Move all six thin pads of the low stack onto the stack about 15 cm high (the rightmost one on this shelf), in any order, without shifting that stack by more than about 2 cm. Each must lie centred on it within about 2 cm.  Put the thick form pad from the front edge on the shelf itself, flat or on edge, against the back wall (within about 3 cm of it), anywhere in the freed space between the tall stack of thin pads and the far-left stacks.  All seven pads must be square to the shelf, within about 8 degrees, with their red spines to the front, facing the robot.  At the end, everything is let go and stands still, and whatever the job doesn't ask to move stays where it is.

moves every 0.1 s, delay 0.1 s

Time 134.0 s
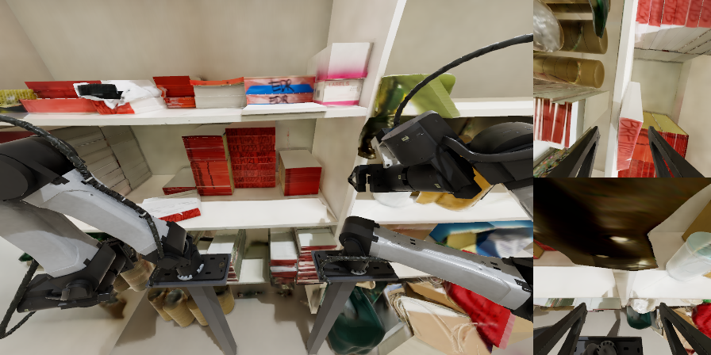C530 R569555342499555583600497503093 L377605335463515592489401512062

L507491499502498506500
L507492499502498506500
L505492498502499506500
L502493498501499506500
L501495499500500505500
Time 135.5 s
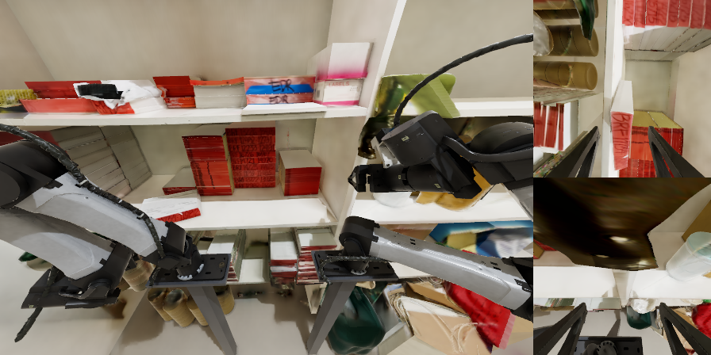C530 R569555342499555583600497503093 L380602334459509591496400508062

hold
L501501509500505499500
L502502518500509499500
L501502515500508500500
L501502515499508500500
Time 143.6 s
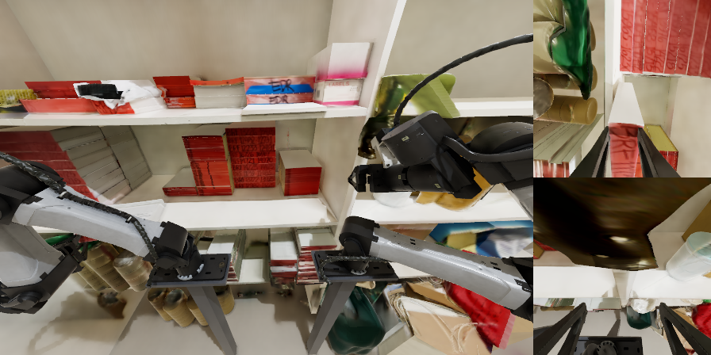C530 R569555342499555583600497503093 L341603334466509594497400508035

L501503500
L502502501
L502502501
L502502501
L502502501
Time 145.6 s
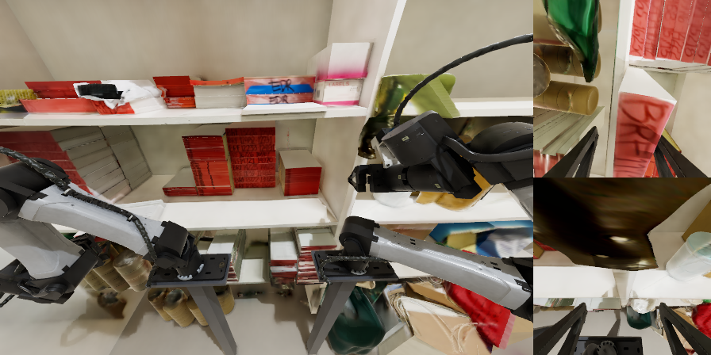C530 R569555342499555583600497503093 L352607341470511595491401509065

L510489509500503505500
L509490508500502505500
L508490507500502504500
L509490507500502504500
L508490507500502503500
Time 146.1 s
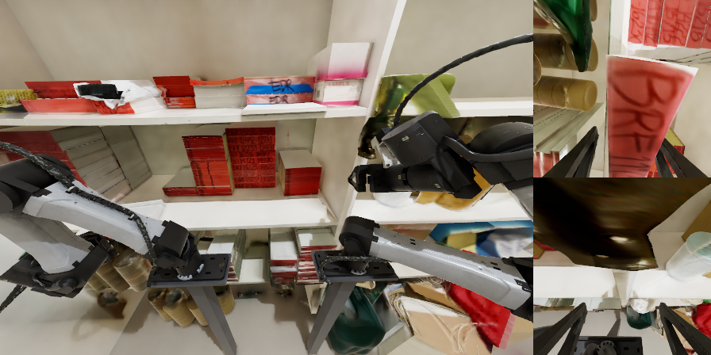C530 R569555342499555583600497503093 L355606343472511595493401509065

L508490506500502503500
L508491506501502503500
L508492506501502503500
L506492505500501503500
L504494504
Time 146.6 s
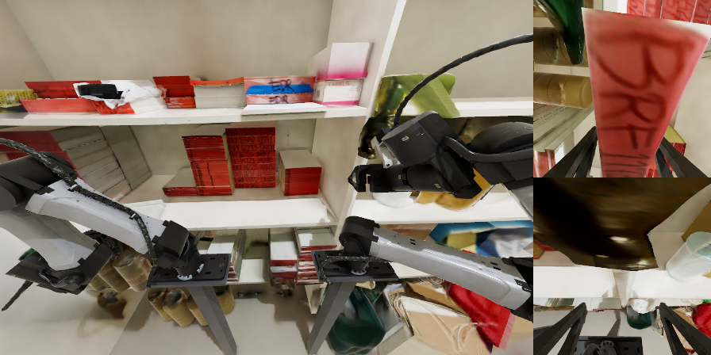C530 R569555342499555583600497503093 L358605345474510596495401509065

L502494503
L500493502
L500493502
L500493502
L500494501
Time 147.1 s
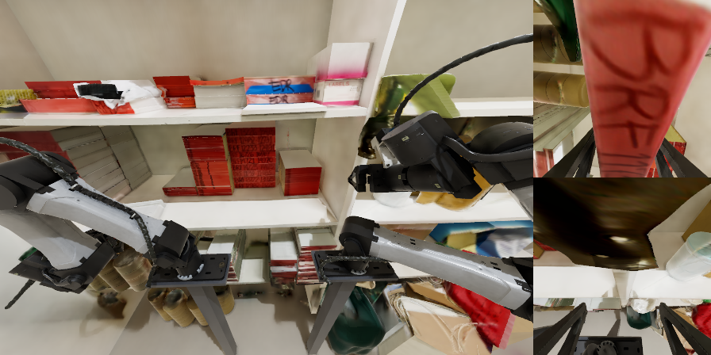C530 R569555342499555583600497503093 L359604346474510596495401509065

L500496501
L500499500
hold
hold
hold
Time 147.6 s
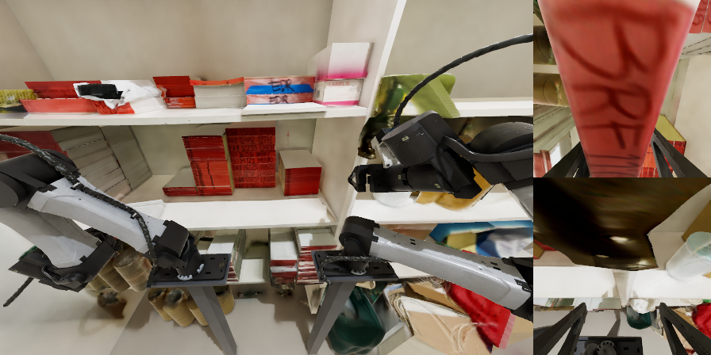C530 R569555342499555583600497503093 L359603346474510596496400509065

L499501500500500499460
L499501500500500499460
L499501500500500499460
L500502500500500498465
L500502500500500498465
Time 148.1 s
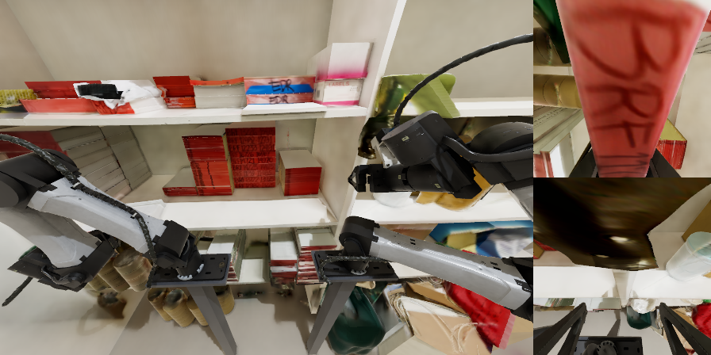C530 R569555342499555583600497503093 L359603346474509596498400509035

L500502500500500498465
L500502500
L500502500
L500502500
L500502500
L502491501498499499490
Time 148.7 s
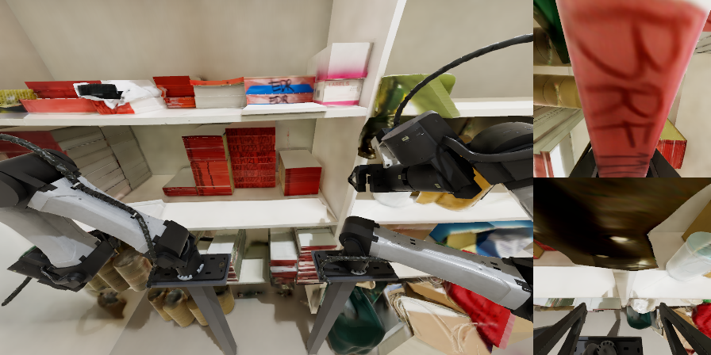C530 R569555342499555583600497503093 L359603346474509596498400509035

L503479502496498500490
L503463503495499505490
L503449503496501512490
L504447503499504518490
L506446503502508525490
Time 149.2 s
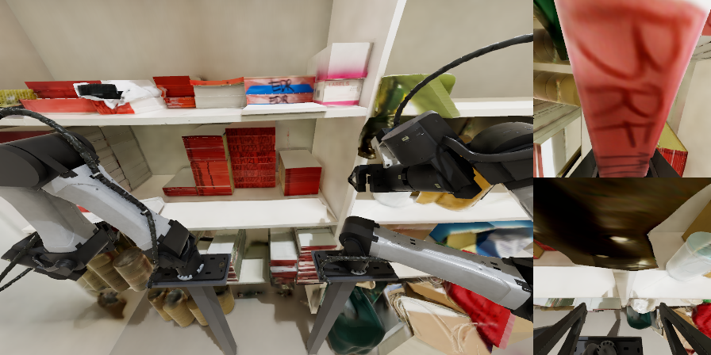C530 R569555342499555583600497503093 L359596347469520593492402518035

L507446505504511529490
L508444505505513532490
L507444507505513535490
L507443508505514537490
L507444509504515538490
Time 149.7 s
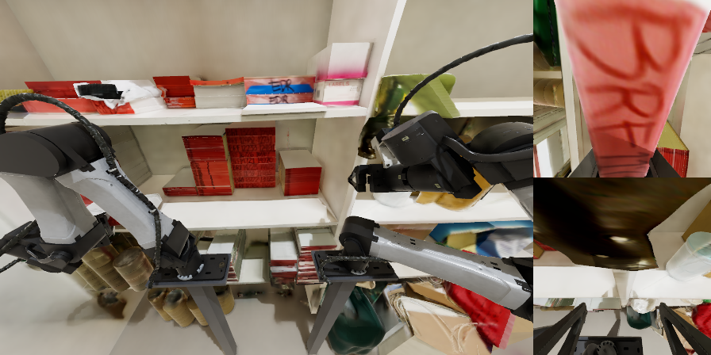C530 R569555342499555583600497503093 L359591347467518593501402520035

L507443510504516539490
L506444514502516542490
L504445517501516545490
L502447520500516547490
L497447520500515549490
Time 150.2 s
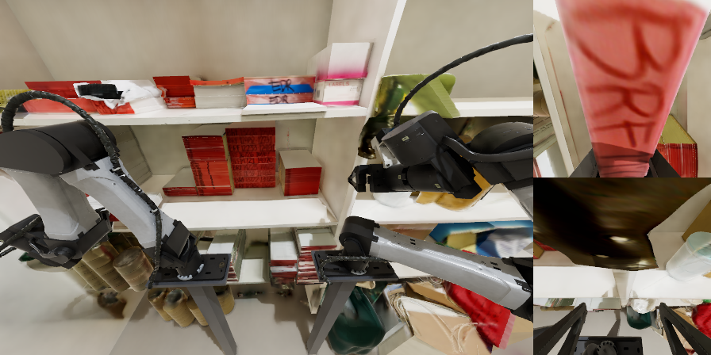C530 R569555342499555583600497503093 L360587350469516594516404521035

L491446521500514550490
L486446521500512551490
L482446521500511551490
L481449521501510550490
L479448521501510549490
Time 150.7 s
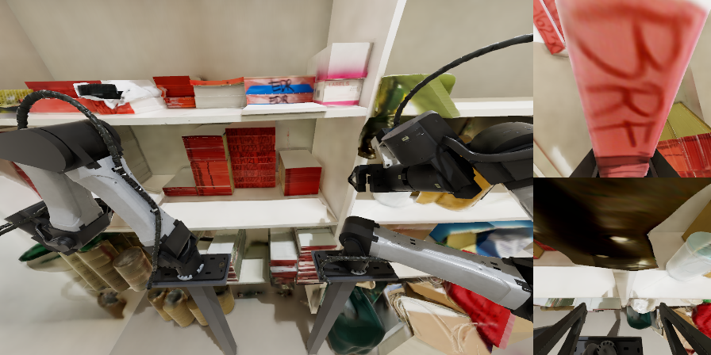C530 R569555342499555583600497503093 L357581358475512596546414522035

L478446521502509549490
L478441522503508550490
L478439523503508551490
L479439525504507552490
L481438527505506553490
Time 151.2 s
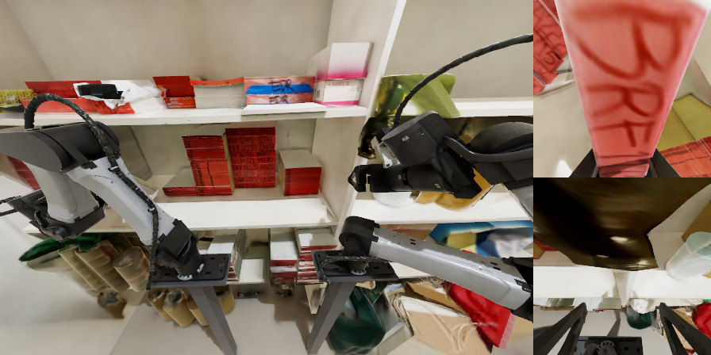C530 R569555342499555583600497503093 L350575367479509597568429521035

L484442529507506554490
L486444531508505554490
L490449534509505555490
L493451536510504555490
L494455539511504554490
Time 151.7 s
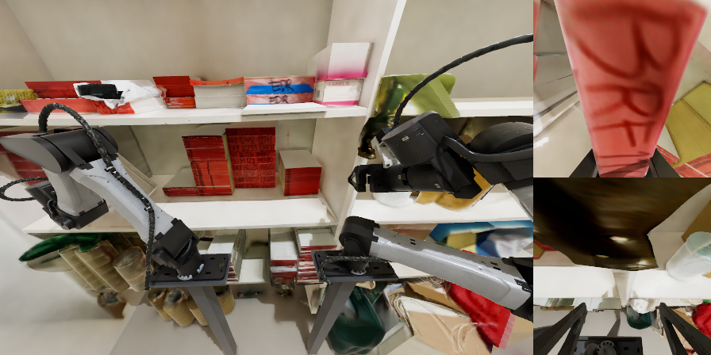C530 R569555342499555583600497503093 L346576380484504599585450516035

L494458540511504552490
L494455531511502548490
L488453530510502545490
L485458532508503541490
L480461537507503538490
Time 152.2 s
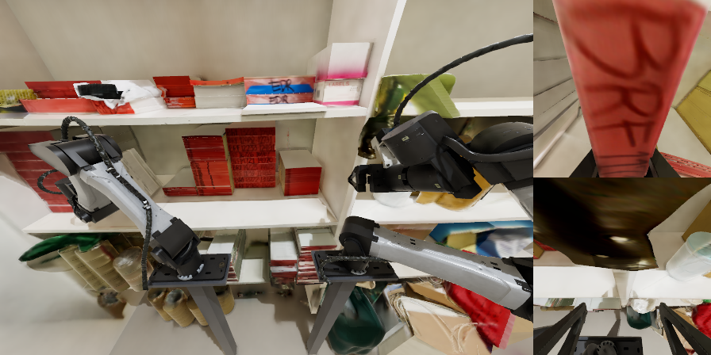C530 R569555342499555583600497503093 L344578394491501600596472509035

L477458538505503534490
L476455537504503529490
L481454540506501526490
L488455543509500524490
L493457531510500523490
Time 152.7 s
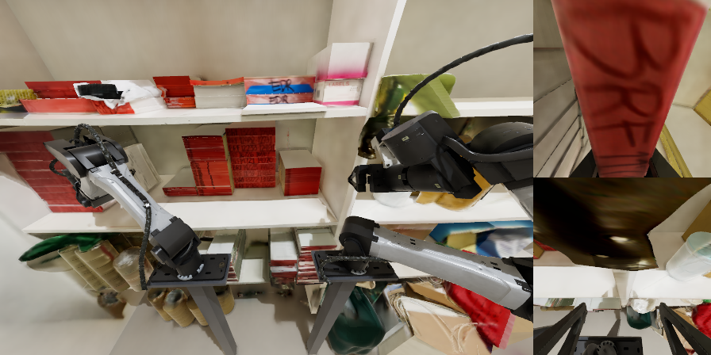C530 R569555342499555583600497503093 L337577407495504600598483506035

L498458534511501522490
L499459537511501522490
L499463536511501521490
L501468533511502521490
L502478521509502518490
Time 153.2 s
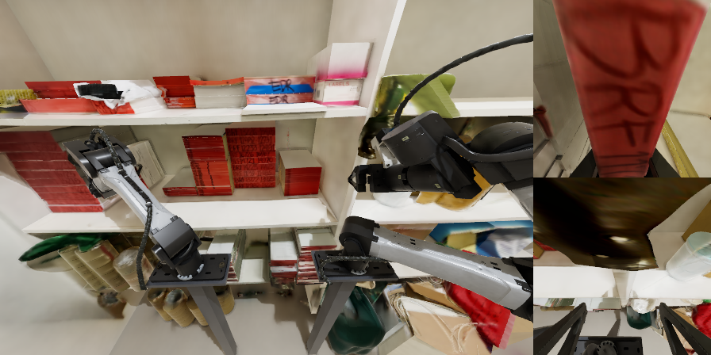C530 R569555342499555583600497503093 L337577420495504600599487505035

L500485512508502516490
L499486507507501515490
L499492506507501513490
L500497507506501512490
L500500507505501511490
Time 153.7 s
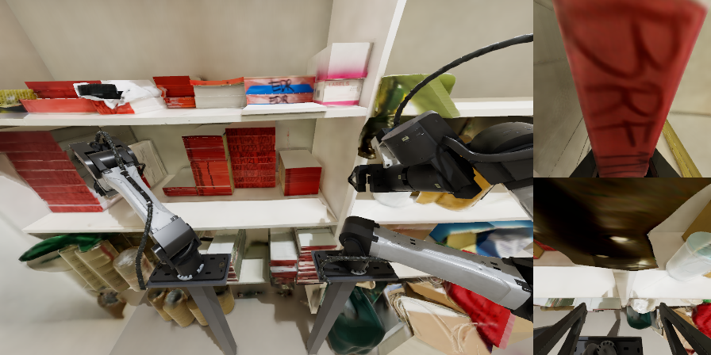C530 R569555342499555583600497503093 L338578423498503600600491503035

L499501507504500510490
L499504506504500509490
L499506506503500508490
L499509507503500508490
L499512507502499507490
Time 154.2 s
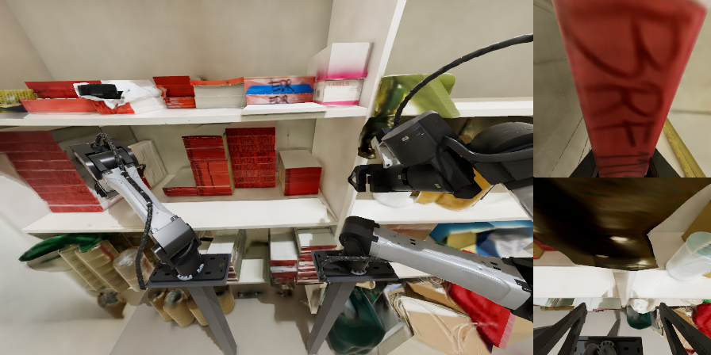C530 R569555342499555583600497503093 L338578423499502600600493501035

L499514506501499506490
L499514506501499505490
L498514506501499505490
L498514506501498504490
L498514506501498504490
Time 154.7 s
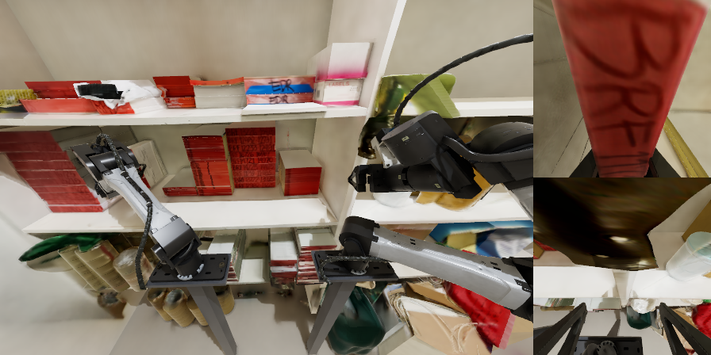C530 R569555342499555583600497503093 L338578424500501600600495500035

L498514506501498504490
L498514506501498504490
L498513505500498503490
L498512503
L498510502499497499490
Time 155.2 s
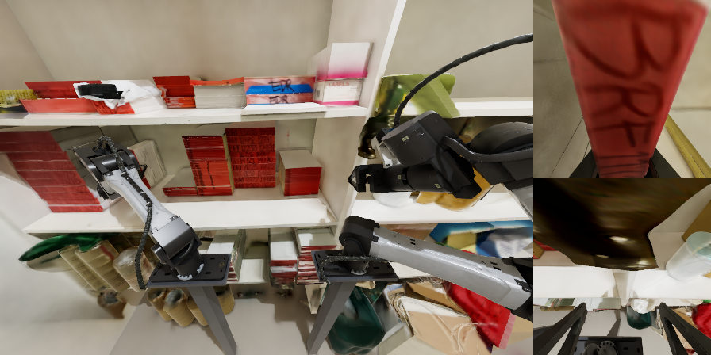C530 R569555342499555583600497503093 L338579424500499600600500500035

L498510502498497499490
L498510502498497499490
L498510502498497499490
L498510502498497499490
L498510502498497499490
L498510502498497498490
L498510502498497499490
L498510502498497499490
L498510502498497498490
L498510502498497499525
L498510502498497499525
L498510501498497498523
L500501497
L499491494
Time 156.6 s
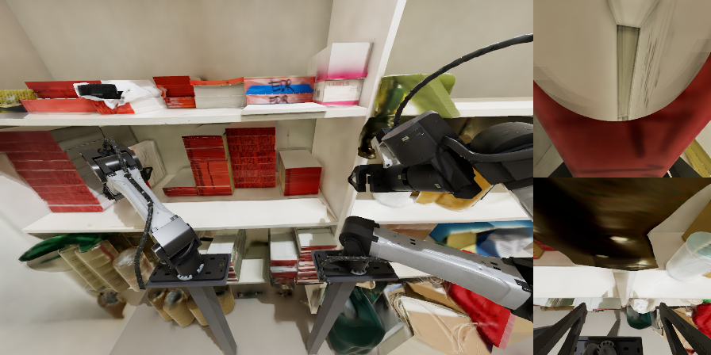C530 R569555342499555583600497503093 L339584428497503600600497503059

L498489493502502502500
L499489493502502502500
L500489495502502502500
L502489484502502502500
L504488474502502502500
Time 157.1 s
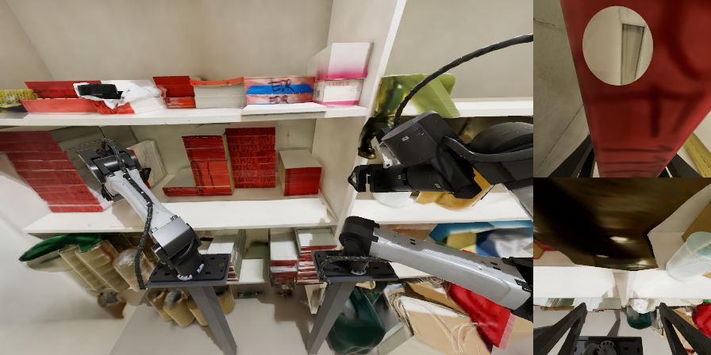C530 R569555342499555583600497503093 L337585425496503600600497504059

L503485466502502502500
L500478467503502504500
L501474474504502505500
L504476486504503505500
L506481491503503504500
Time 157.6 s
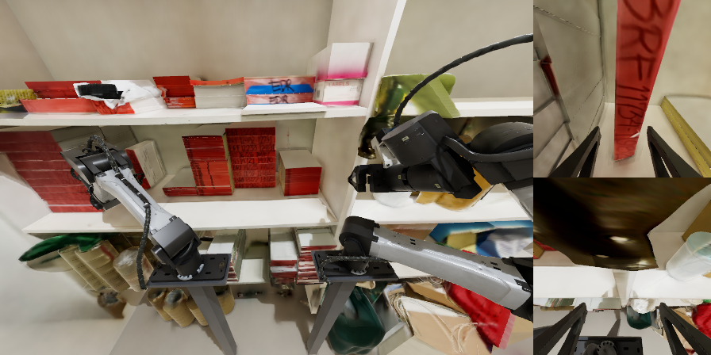C530 R569555342499555583600497503093 L337585412496503600600496505059

L505484492502503503500
L504485490502502503500
L502484489502501503500
L502483490502501503500
L502483491502502503500
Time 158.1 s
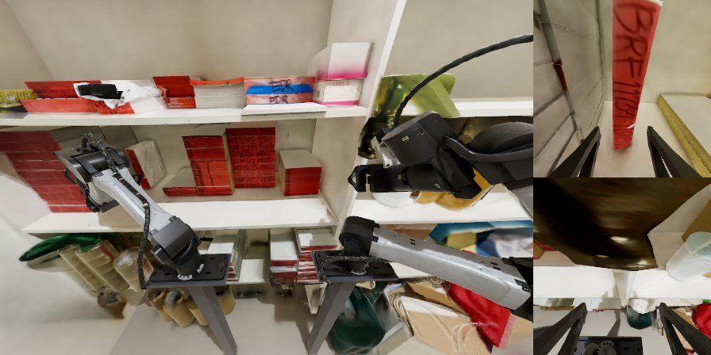C530 R569555342499555583600497503093 L338585409497503600600495504059

L502483492502502503500
L502484493502502503500
L502486496502501503500
L502486499502501503500
L503486500502501503500
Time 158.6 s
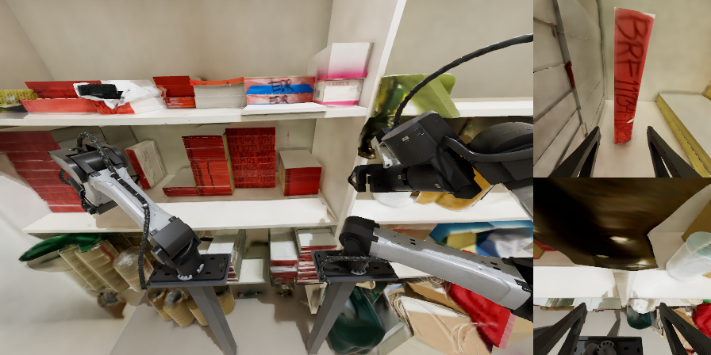C530 R569555342499555583600497503093 L338584406497502600600496503059

L502486500502501503500
L502486501502501503500
L501487501502501502500
L501491501
L501496501
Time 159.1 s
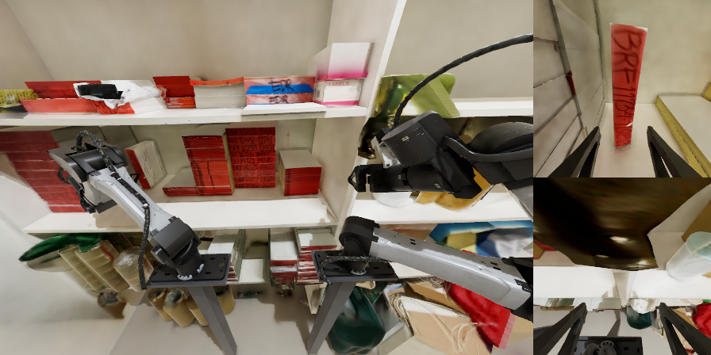C530 R569555342499555583600497503093 L338580406498500600600499502059

hold
hold
hold
L514505497498502499532
L528510494497504499532
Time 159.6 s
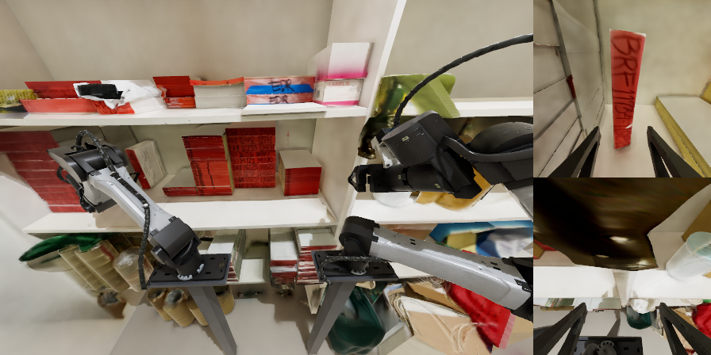C530 R569555342499555583600497503093 L339580405498500600600498502074

L540514491495506499517
L530509494497505501500
L529513493495508500500
L531520492493510498500
L533524491492511496500
